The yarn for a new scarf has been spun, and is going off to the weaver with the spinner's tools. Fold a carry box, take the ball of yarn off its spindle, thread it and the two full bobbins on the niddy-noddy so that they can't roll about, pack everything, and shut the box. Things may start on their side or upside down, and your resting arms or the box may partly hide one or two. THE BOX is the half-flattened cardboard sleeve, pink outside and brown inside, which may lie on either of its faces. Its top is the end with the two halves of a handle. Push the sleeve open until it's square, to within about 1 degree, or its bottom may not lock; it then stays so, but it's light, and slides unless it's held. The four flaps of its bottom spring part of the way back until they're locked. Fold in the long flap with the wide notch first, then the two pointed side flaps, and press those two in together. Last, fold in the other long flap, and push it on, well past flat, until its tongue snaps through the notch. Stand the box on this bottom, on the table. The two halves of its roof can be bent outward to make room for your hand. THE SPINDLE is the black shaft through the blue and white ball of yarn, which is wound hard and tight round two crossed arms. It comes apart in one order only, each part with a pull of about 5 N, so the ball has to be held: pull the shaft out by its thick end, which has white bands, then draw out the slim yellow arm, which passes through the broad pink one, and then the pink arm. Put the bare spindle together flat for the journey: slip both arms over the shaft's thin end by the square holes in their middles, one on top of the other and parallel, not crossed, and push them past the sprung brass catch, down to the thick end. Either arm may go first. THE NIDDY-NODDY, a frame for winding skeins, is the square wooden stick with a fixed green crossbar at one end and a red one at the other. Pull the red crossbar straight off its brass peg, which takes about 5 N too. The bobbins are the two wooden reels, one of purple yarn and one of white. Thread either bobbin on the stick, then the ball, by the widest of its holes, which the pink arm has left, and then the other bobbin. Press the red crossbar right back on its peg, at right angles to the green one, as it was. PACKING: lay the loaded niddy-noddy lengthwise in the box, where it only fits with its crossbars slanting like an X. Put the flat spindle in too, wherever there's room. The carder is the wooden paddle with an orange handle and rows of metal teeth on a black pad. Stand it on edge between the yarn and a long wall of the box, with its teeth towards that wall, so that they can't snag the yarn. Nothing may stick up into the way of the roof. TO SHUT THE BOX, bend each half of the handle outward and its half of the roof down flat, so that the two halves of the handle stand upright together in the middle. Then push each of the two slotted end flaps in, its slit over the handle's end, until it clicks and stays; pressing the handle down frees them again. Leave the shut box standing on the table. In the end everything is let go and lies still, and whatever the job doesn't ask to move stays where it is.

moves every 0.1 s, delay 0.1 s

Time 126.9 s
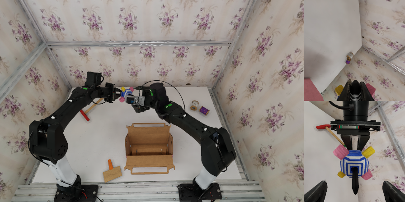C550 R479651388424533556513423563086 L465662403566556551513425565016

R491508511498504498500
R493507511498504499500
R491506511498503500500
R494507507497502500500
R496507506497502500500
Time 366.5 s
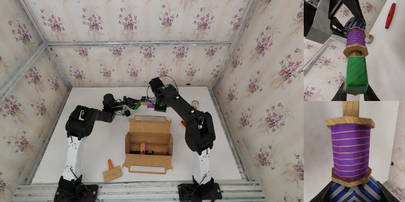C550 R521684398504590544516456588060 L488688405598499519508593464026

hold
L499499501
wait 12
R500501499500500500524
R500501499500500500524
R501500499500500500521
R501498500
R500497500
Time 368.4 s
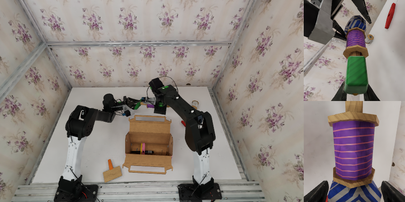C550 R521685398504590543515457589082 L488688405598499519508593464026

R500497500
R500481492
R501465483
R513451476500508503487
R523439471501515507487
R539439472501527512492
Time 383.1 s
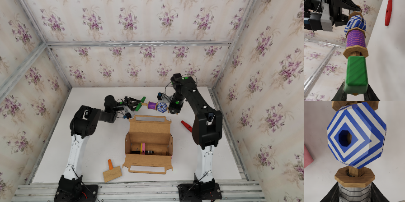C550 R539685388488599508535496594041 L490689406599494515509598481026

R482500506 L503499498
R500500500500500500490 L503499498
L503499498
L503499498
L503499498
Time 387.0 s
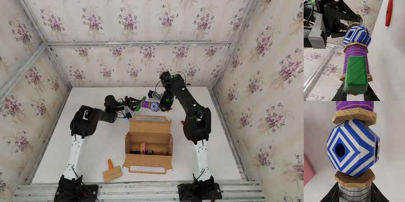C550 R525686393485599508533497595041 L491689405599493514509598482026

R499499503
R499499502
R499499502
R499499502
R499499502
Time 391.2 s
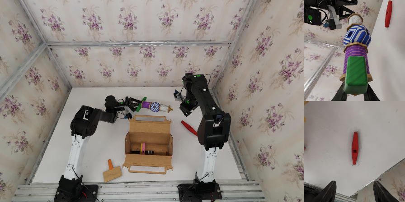C550 R562685381512599495574495567058 L492689405599493513509598482026

R511564506482502494500
R509542502488501495500
R509519502495501496500
R508500501500501497500
R507494501502500497500
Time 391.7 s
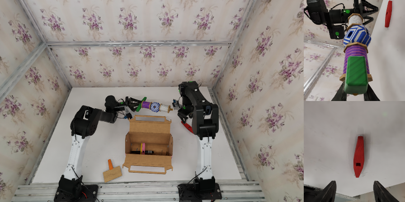C550 R563703382514597478575504566058 L492689405599493513509598482026

R507494500501500497500
R506494499501500497500
R506494499501500497500
R505495499
R503495499
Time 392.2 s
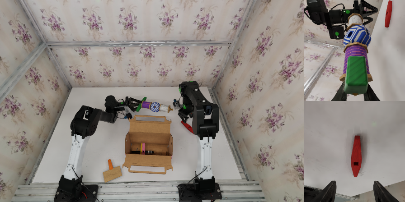C550 R565703382516596479575502566058 L492689405599493513509598482026

R502495499
R500495498
R500496498
R500497498
R500500498
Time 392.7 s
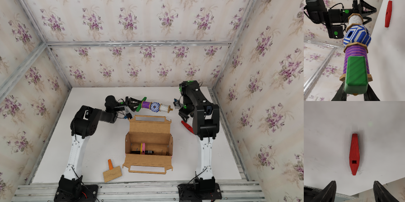C550 R565701383516597480575501566058 L492689405599493513509598482026

R500502498
R500502498
R500502498
R499502499
R499502499
R500502499
R499502499
R500502499
R500502499
R499502499
R499502500
hold
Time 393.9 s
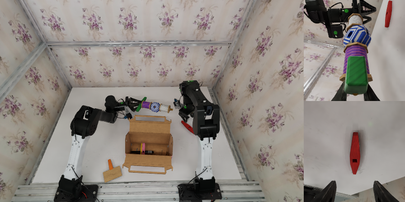C550 R565701382516596480575501566058 L492689405599493513509598482026

hold
R503516497
R505528494500501500500
R507534493
R505521503506501501500
R504514510509500501500
R503510512509500501500
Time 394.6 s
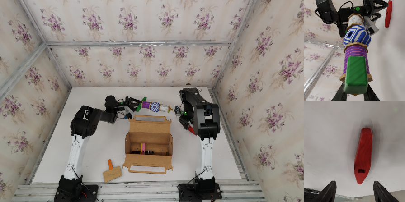C550 R567713376516595473577505564058 L492689405599493513509598482026

R502510509508500501500
R502506509506499501500
R502505508506499501500
R501503509506499501500
R501505506505499501500
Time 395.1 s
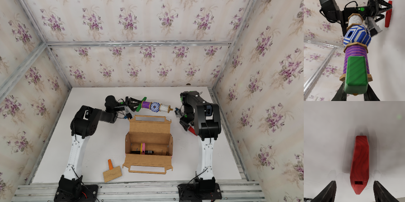C550 R568718376516596476577503564058 L492689405599493513509598482026

R501505506504499501500
R501504506504499501500
R501505506504499501500
R501504505504498501500
R501502506504498501500
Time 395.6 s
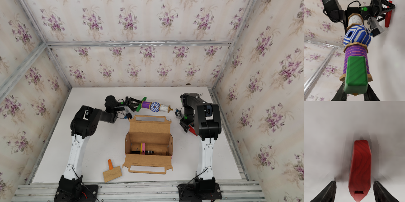C550 R569720376516596477577502563058 L492689405599493513509598482026

R501502506503498501500
R501501506502498501500
R501501506502498501500
R500501506502498501500
R500501506
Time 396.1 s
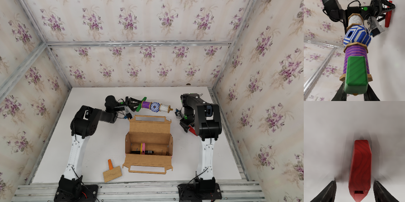C550 R569720376516596478577502564058 L492689405599493513509598482026

R500501506
R500501505
R500501505
R500501505
R500501504
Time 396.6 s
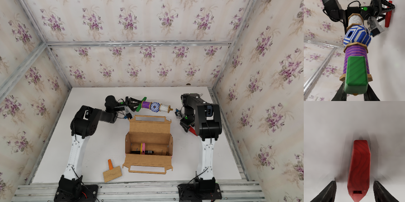C550 R569720376516596478576502565058 L492689405599493513509598482026

R499501504
R499501504
R500500504 L493485509488500496490
R500499504 L485470519477500492490
R500499504502500500460 L483467521476501492490
R499499503502500500460 L484468519480501492490
R498498499500500500460 L490481510486501495490
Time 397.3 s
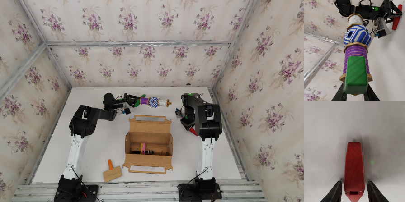C550 R569720378515597481576501565026 L488682410598490516515593465026

R498499498499500500475 L497491503490502497490
R498499498499500500475 L500495501494502499490
R498499498499500500475 L500495501497502499490
R498493498 L501495501
R498488498 L501494501
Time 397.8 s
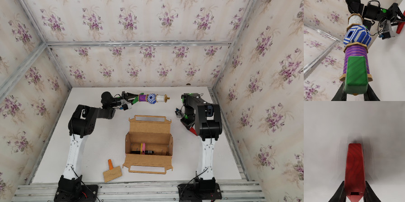C550 R569720378515597481576501565026 L487681411598489516517589458026

R496474499500500501490 L501495501
R494461500500500503490 L500498501
R485454501501500512490
R477452500502499521490
R467452499504498529490
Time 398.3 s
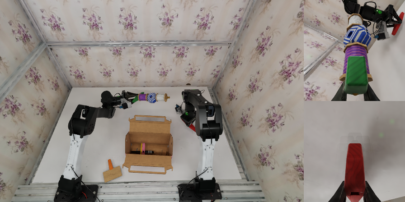C550 R566711381508599485576504565026 L487679411598489515517589457026

R463453499505497535490
R460449501508495538490
R458445504511494540490
R457438505513493540490
R458432505515492541490
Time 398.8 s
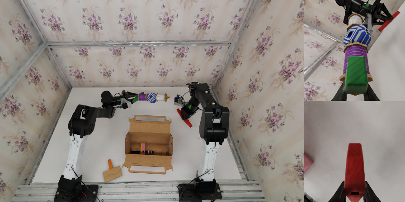C550 R555696384468595496567526569026 L487679411598489515517589457026

R460425504518491541490
R462421502519491541490
R465418499521491539490
R468416498522491538490
R464434499517493530490
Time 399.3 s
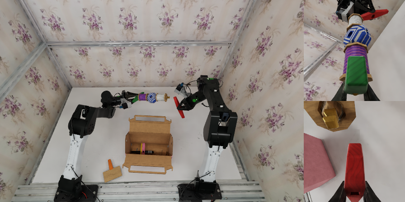C550 R544673388431572511547533582026 L487679411598489515517589457026

R460451502513495524490
R468469502508496516490
R477480500504497511490
R487486498501499508490
R493489497500500506490
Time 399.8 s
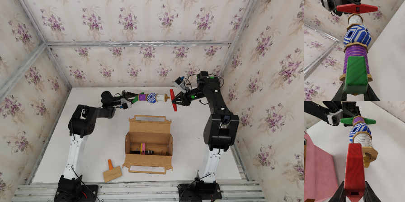C550 R536663389420558515538530587026 L487680411598489515517589457026

R494490496500500505490
R494490495499500505490
R495491496500500504490
R497492497
R498496498
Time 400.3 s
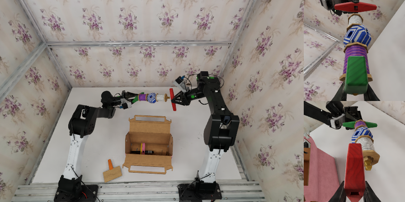C550 R535661389418555515538532587026 L487680411598489515517589457026

hold
hold
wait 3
R500504505500500500490
R500506510500500501490
R500507514500501502490
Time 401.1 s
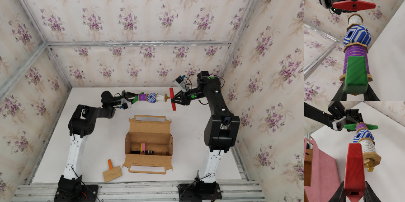C550 R535660389417554516537532587026 L487680411598489515517589457026

R500509516499501503490
R500510516499501503490
R500511517498501503490
R500510517
R500509517
